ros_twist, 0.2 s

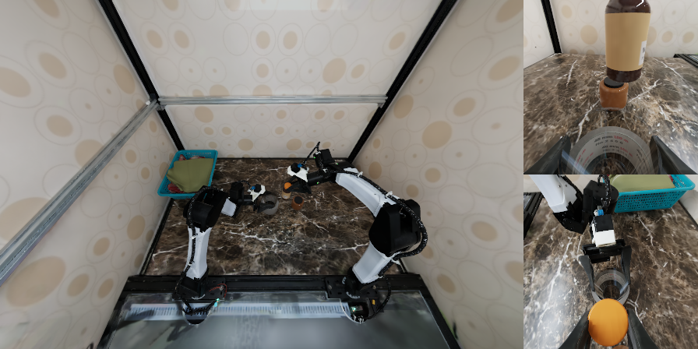R 366 -71 207, 7 83 -55, 100 -9 -2, 32. L 373 14 80, 10 -99 -12, -100 -10 1, 73. Camera -59 62 798, 64 -1 -77, -1 -100 1

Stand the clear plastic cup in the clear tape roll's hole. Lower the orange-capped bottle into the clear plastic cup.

right_twist: {linear: {x: 0.000, y: 0.000, z: 0.000}, angular: {x: 0.00, y: 0.00, z: 0.00}}
right_gripper: {position: 0.030}
left_twist: {linear: {x: 0.000, y: 0.002, z: -0.003}, angular: {x: 0.03, y: 0.00, z: 0.01}}
left_gripper: {position: 0.072}
